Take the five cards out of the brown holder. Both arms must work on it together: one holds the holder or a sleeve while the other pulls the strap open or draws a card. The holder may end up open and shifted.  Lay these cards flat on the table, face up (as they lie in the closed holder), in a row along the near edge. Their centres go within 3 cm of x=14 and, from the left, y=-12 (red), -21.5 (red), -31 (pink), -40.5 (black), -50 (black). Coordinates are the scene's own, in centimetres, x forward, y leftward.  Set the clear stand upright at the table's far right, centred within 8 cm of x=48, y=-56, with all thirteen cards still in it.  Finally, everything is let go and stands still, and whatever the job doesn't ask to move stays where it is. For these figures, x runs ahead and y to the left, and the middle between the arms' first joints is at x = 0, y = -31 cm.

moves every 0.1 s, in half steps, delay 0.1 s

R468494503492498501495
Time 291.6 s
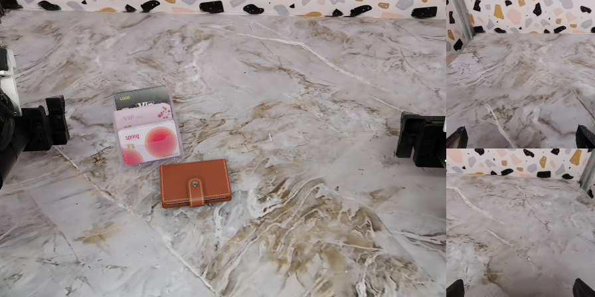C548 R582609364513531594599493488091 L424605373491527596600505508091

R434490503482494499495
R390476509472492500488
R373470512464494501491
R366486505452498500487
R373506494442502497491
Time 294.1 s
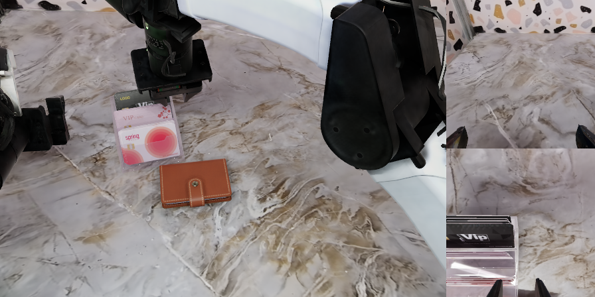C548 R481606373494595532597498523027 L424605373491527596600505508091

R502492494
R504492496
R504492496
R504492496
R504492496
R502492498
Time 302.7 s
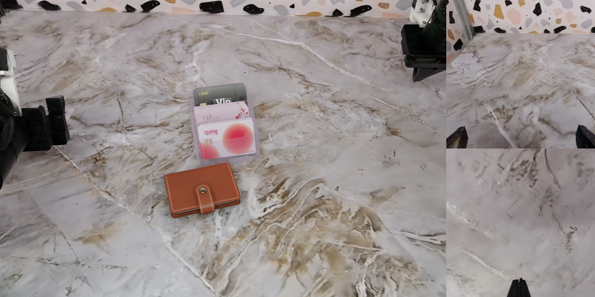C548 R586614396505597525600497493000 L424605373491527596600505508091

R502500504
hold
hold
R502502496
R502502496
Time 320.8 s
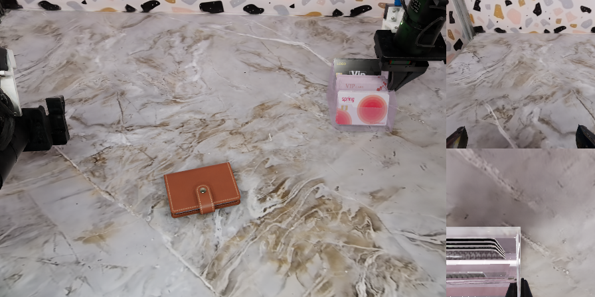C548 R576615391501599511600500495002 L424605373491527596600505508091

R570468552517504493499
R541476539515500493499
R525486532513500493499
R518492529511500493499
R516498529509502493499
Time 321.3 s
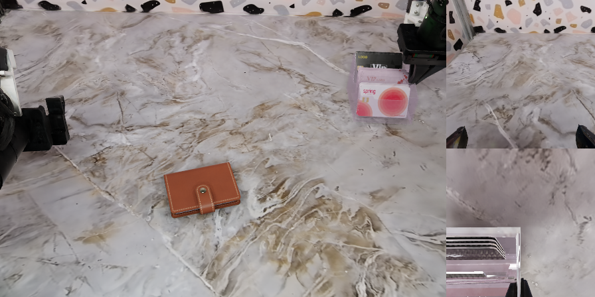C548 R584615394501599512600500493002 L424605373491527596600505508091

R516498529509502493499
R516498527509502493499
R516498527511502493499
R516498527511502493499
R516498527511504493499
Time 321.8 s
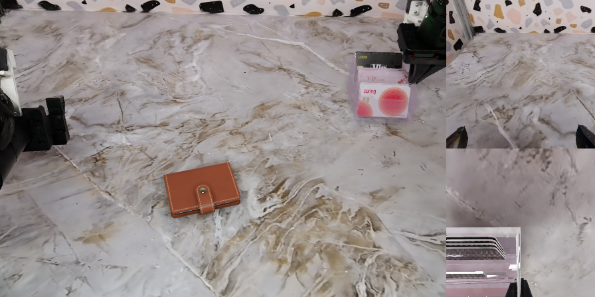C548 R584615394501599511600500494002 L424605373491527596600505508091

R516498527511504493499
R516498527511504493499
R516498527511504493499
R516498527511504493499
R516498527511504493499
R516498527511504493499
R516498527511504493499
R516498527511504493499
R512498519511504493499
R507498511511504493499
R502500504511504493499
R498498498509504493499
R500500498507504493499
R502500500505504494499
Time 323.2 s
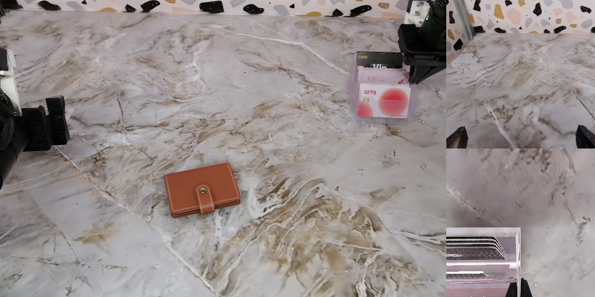C548 R584615394501599515600500494002 L424605373491527596600505508091

R504502500503504494514
R504502500502504494513
R504498500502504494509
R496498500
R496498500
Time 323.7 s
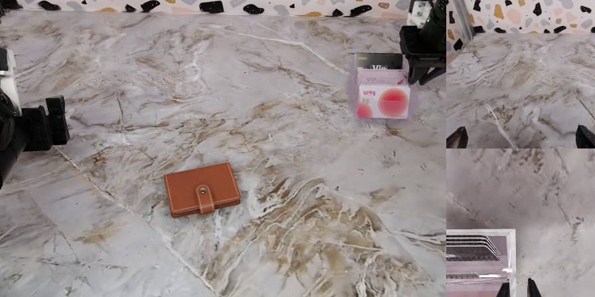C548 R586615394504599516600497493014 L424605373491527596600505508091

R496498500
R494498500
R494498500
R494474498508502499500
R494448497512502499500
R491428489516502497500
R489406485518502497500
R468398452512502497500
R452392434508502497500
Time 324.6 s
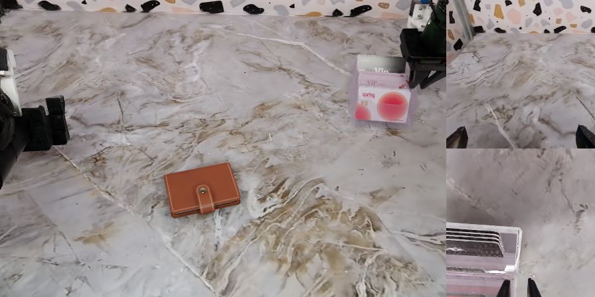C548 R584614390503599514600497493014 L424605373491527596600505508091

R419402416516500499500
R395416412526496500500
R375436420538494503507
R367444447553494506507
R365450467563496507508
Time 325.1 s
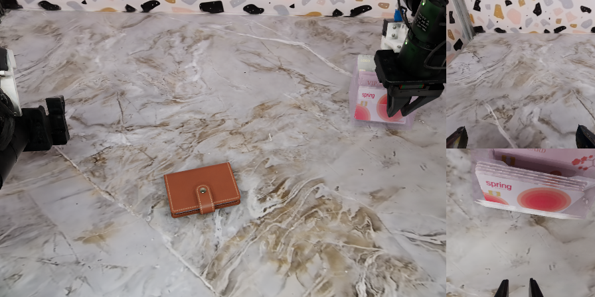C548 R564609365503599510600497502018 L424605373491527596600505508091

R362454475565496511500
R360452479567498513506
R356450482568500517500
R354448482566502521506
R350446480566504523500
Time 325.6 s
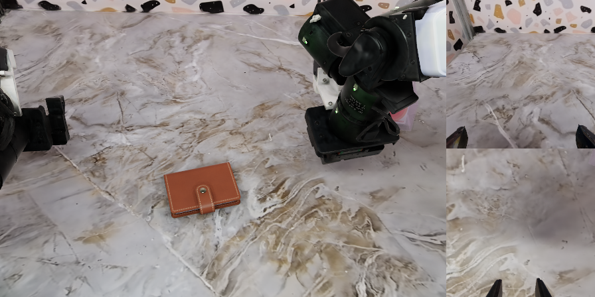C548 R537613346501596529598494516028 L424605373491527596600505508091

R348446478564504527506
R345444474563504529500
R352446478561506533506
R360450481557506533500
R380460500549510532500
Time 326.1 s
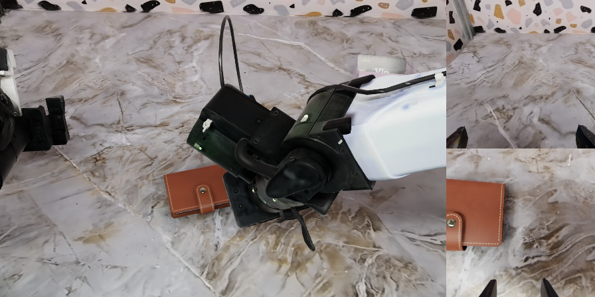C548 R510615331494586551596490528037 L424605373491527596600505508091

R393466517541512533500
R414472549533514533500
R423474570529512536500
R435456565525510536500
R444440555523508534500
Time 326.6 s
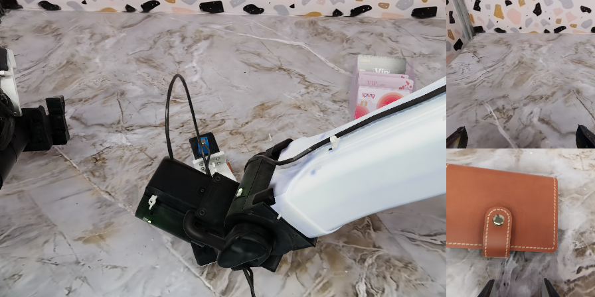C548 R500625329493580560595488527038 L424605373491527596600505508091

R449430540523506530500
R453430534520504528500
R456432532520506526500
R458432531520504524500
R462436527518504523500
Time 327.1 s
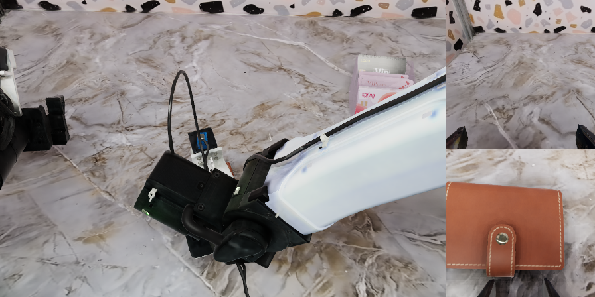C548 R498624332491578562596491525038 L424605373491527596600505508091

R472448520514504519500
R483464513509502513500
R492482505504502506500
hold
hold
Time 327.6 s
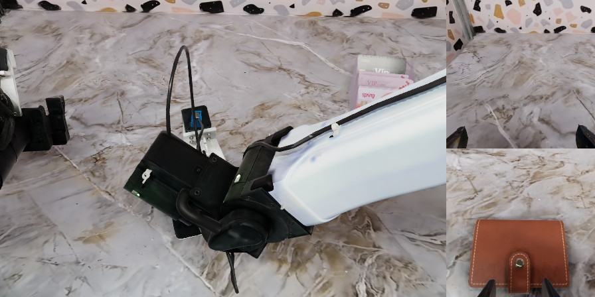C548 R493617335485571568597499523038 L424605373491527596600505508091

R502504498
R502504498
R502504498
R502504498
R502504498
R502504498
R502504498
R502504498
R497512512
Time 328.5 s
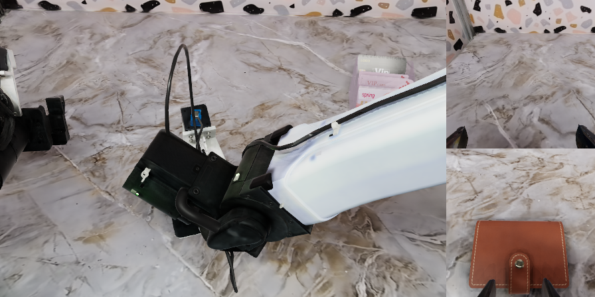C548 R493617335485571568597498523038 L424605373491527596600505508091

R492520527
R490526531
R488532527
R487532515498494502495
R485530511498494502495
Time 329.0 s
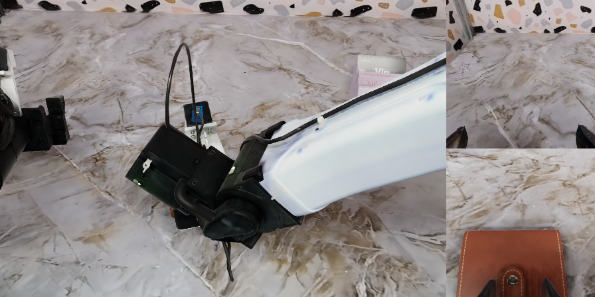C548 R494619339488571569598497521037 L424605373491527596600505508091

R487524507498494502500
R490522503496494502500
R492518501496494502488
R494516498496494500488
R496516498498496500494
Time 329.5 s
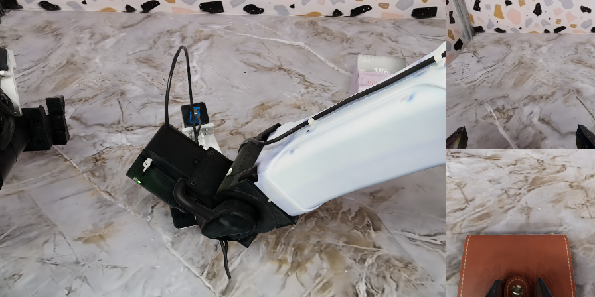C548 R492620341486571569598498522025 L424605373491527596600505508091

R496516498
R498516498
R502514498
R504512498498498498486 L528502494489504489492
R506512496496498498486 L553502486478508480492
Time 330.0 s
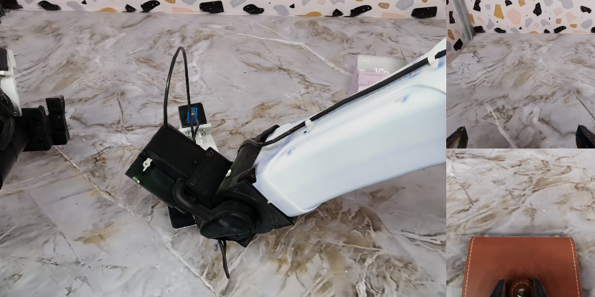C548 R491621341484571569597499523019 L424605373491528596600505508089

R503512494496498498493 L590502477463512465482
R505512492 L610512469448512456486
R516512499496482496500 L619538456432514451479
R526510504496466496500 L618558444420512450486
R545506512496444494500 L617562438418512451479
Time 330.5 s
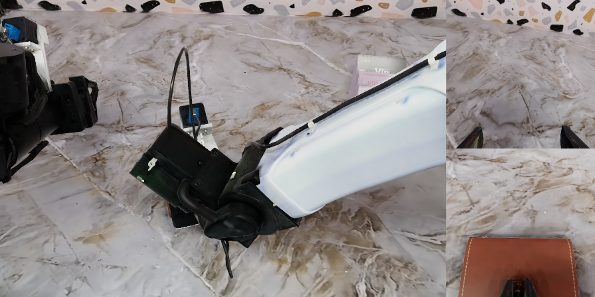C548 R491621342480570569596501526009 L446599371512542590598481496061

R558506519497428490500 L623552436420514448486
R566506523501416488500 L625544436419516446479
R562504519503408488500 L629536435421516446485
R553504514503402488500 L633526437423518444478
R549504508503398488500 L637520437425518444486
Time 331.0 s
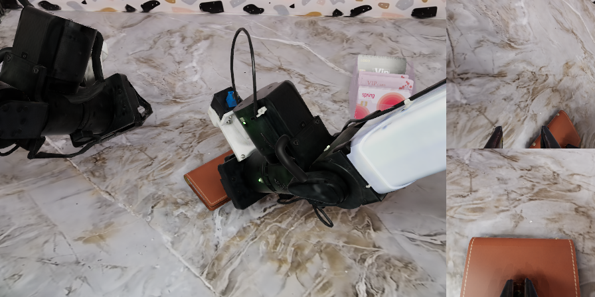C548 R503621349453571553577505563009 L472605363540567562586449500027

R546504502503396490500 L628514441429518444484
R542504501503396492500 L618508448431518443490
R540504501502396494500 L605510459446516456489
R542504497502396496500 L602508472463512465495
R546506492500398496500 L601518488480508476500
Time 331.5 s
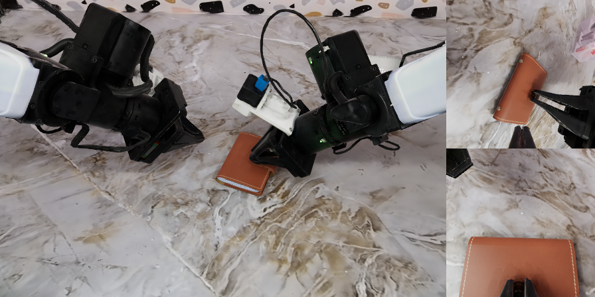C548 R513621357432571521531502595009 L494611355565570530568429518000

R549506488498400496500 L597528504489504483500
R549506480496412494500 L588534517495502488500
R548506472496424494500 L578534524499500492500
R539506461493448493500 L554516522503498494500
R531506457493468491500 L531500516503498494500
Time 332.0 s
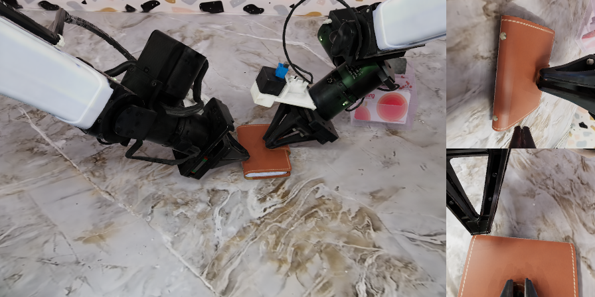C548 R518621363429569487480498598009 L510620354570568522565427521000

R525506462491484489500 L513490511504498496500
R521506466489492489500 L509490507
R520506470487494489500 L506494505
R520506470485496487500 L506494505
R518506472485498487500 L506496503
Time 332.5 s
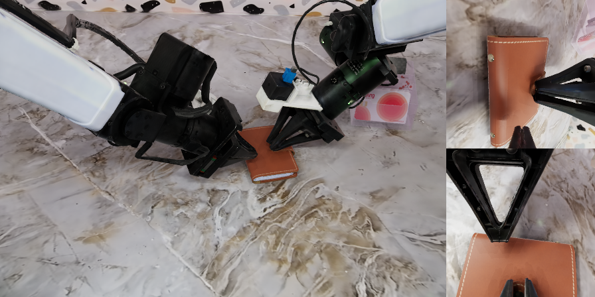C548 R520621361430569482470495595009 L512619356571566524563425521000

R514506477485500489500 L504498502
R510506481487502491500
R509504483490502495500 L500504498
R505504488492502497500 L500506498
R503504490494502497500 L500504496
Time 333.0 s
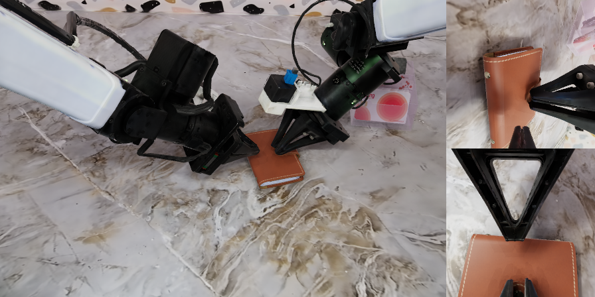C548 R521621359432571479469499595009 L513619356571566524562425520000

R502504494 L500504498
R502504494
R502504494
R502504496
R502504496
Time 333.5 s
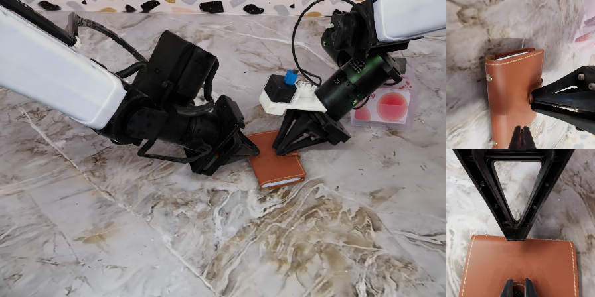C548 R522621359433571478469500595009 L513619356571566524563425520000

R502504496
R500504496
R500502496
R500502496
hold
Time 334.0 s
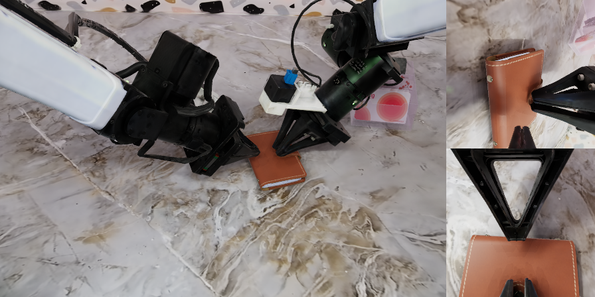C548 R522621359433571478470501595009 L513619356571566524563425520000

hold
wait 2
R496498498500504500525
R492496499500510500525
R492494503502510502514
R489494517508506503500
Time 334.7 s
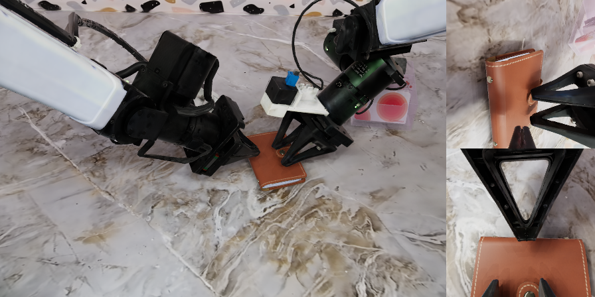C548 R522621356433570477473505596033 L513619356571566524563425520000

R489500517508504501500
R489506517508502501500
R489510517510500501500
R489514517510500503500
R489514517510500503500
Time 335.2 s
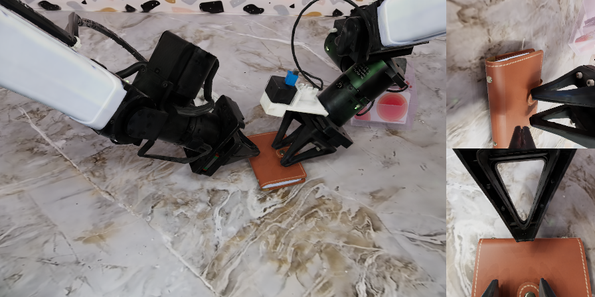C548 R522621356432570478475506597033 L513619356571566524563425520000

R489514517510500503500
R489514517510500501488
R489514517510498501488
R491514513508498499494
R493514507
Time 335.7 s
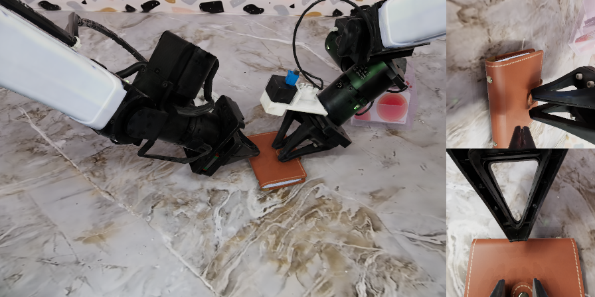C548 R522621358431570480476503597022 L513619356571566524563425520000

R493514507
R493514507
R493514507506498500487
R493514507506498500487
R492512503502498498492
R494512502
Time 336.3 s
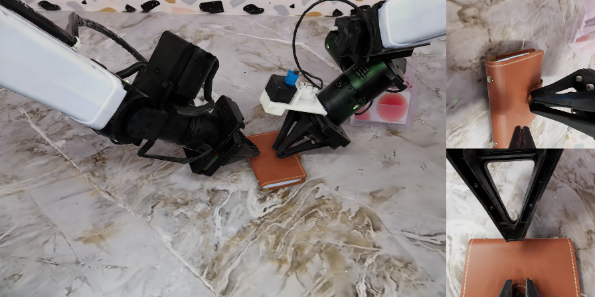C548 R522621358431570482476502597011 L513619356571566524563425520000

R494512500
R494512500
R494512500
R494512500
R494512500
R494510500
R494508500
R494508500
R494508500
R494508500
R494508500
R494508500
R494508500
R494508500
R494508500
R494508500
R494508500
R494508500
R494508500
R494508500
R498500500
R500494500
R508494501502496498525
R516494505502496498525
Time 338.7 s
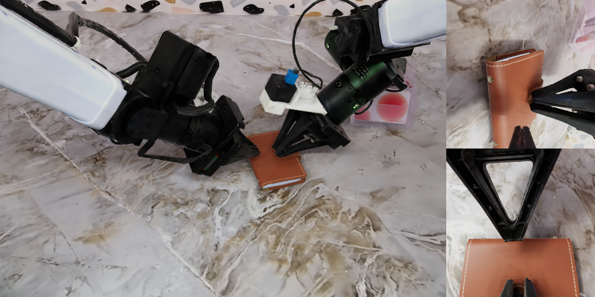C548 R522621358431570481476503597014 L513619356571566524563425521000

R513494511506496500514
R508496521512496501500
R504502522510498501500
R502508522510500501500
R502514522510500499500
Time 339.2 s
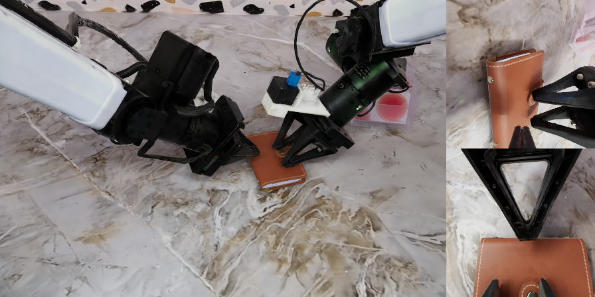C548 R522621356432570478474506597033 L513619356571566524563425521000

R500518522510500499500
R500518522510500501500
R500518522510500501500
R500516522510500499488
R500516522510500499488
R499516518508500499493
R501516512
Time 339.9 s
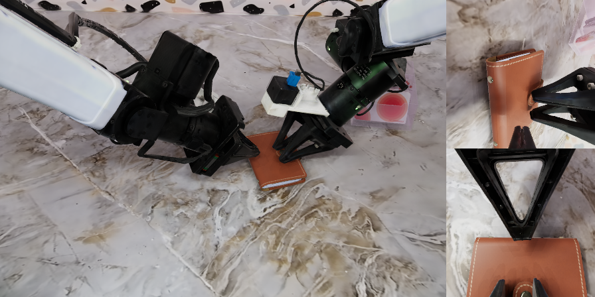C548 R522621357431570480474503597022 L513619356571566524563425521000

R501514512
R503514512
R503514512504500498487
R501514512504500498487
R503514508502500498493
R504514504
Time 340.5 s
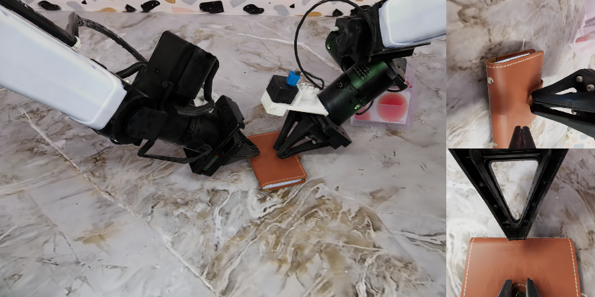C548 R522621358431570481475501597011 L513619356571566524563425521000

R504516504
R504516502
R504514502
R504516502
R504514502
R504514502
R504514502
R504514502
R504514502
R504514504
R504516502
R504516502
R504516502
R504514502
R504516502
R504514502
R504514502
R504514502
R504508502
R502500502
R502494502
R500486502
R500486502
R500488502
R506490505502498498522
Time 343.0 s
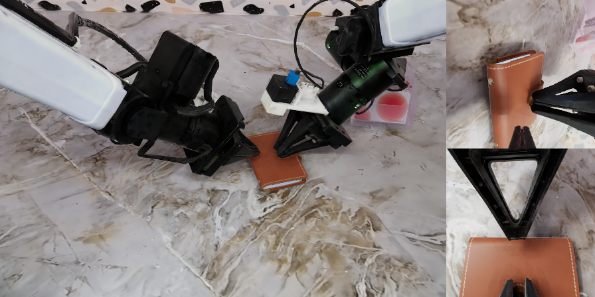C548 R522621358431570481475502597009 L513619356571566524563425520000

R513492507502498498523
R509492513506498500513
R506492526512500501500
R506494526512500501500
R506494526512500501500
